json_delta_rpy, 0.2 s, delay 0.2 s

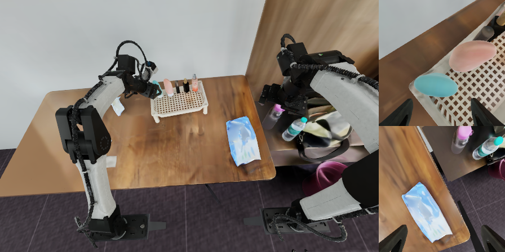R 360 -295 194, 26 -8 -96, -45 -89 -4, 94. L 571 199 118, 50 -36 -79, -58 -81 1, 73. Camera 0 1 700, 51 5 -86, -4 -100 -8

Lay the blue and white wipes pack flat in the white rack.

{"right": {"position": {"x": 25.1, "y": 13.4, "z": -32.2}, "rotation": {"roll": 1.1, "pitch": 2.6, "yaw": -8.0}}, "left": {"position": {"x": -45.3, "y": -5.5, "z": 1.2}, "rotation": {"roll": 4.0, "pitch": -4.3, "yaw": -5.9}}}
